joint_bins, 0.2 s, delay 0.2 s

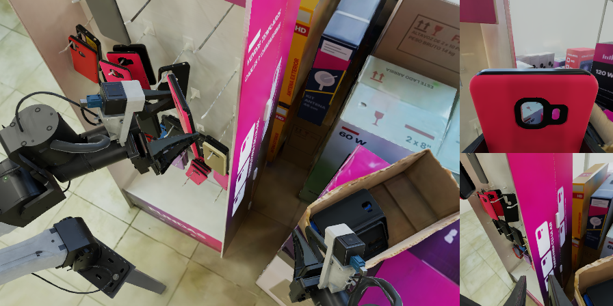R joints 44 50 33 3 -5 10, 234 -67 248, 64 73 -23, 71 -68 -18, 22. L joints -19 38 44 -4 15 0, 256 175 370, 83 -56 3, -56 -83 -1, 75. Camera 65 -33 809, 37 24 -90, 54 -84 0

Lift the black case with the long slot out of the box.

127 132 135 117 133 133 59 148 126 130 124 143 128 167
